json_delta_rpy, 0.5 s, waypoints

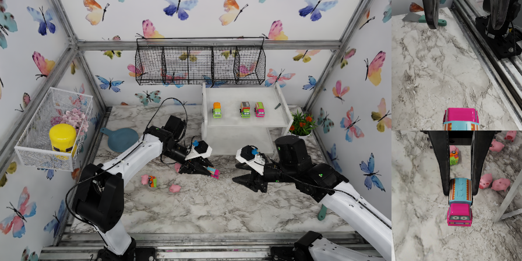R 202 -75 256, 27 79 -55, 95 -33 0, 45. L 237 17 218, -30 -86 -40, -94 33 0, 23. Camera -126 68 872, 63 -1 -77, -1 -100 1

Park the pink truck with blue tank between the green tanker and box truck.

{"right": {"position": {"x": 22.4, "y": 35.9, "z": -16.8}, "rotation": {"roll": 0.4, "pitch": -1.3, "yaw": -2.6}, "grip": 0.60}, "left": {"position": {"x": -0.6, "y": 1.2, "z": 0.3}, "rotation": {"roll": 0.1, "pitch": -0.2, "yaw": 0.0}, "grip": 0.20}}
